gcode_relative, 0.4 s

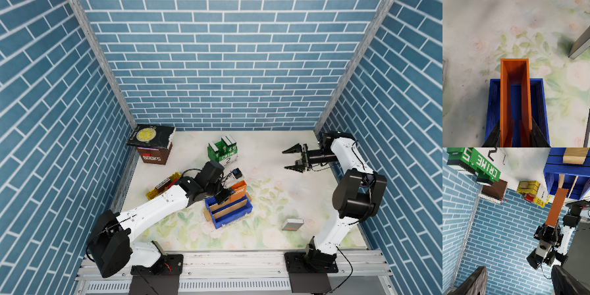R 341 -224 254, 12 93 -35, -94 -1 -34, 64. L 239 8 183, 30 -64 -71, -91 -42 0, 24. Camera -130 60 895, 65 -1 -76, -1 -100 1

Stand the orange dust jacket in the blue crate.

T1 G91 G1 X0.0 Y0.0 Z0.0 A0.0 B0.0 C0.0 S64.1
T2 G91 G1 X-2.1 Y-0.5 Z-34.0 A2.5 B1.1 C0.4 S0.0
